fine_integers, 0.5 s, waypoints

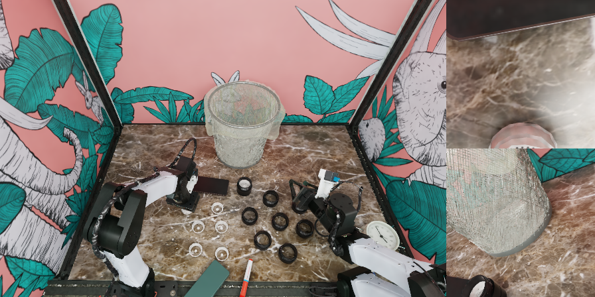R 313 -193 159, 91 37 -20, 21 -82 -53, 67. L 297 205 28, 15 -6 -99, -31 -95 1, 60. Camera -141 64 890, 64 0 -77, 1 -100 0
31291,-19251,15903,-20561,1965,-14943,6718,29737,20480,2777,30587,-4913,2396,6027

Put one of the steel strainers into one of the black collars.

25772,-5590,22601,-16120,2282,-6271,6616,29421,20593,2204,30572,-5026,2470,1978
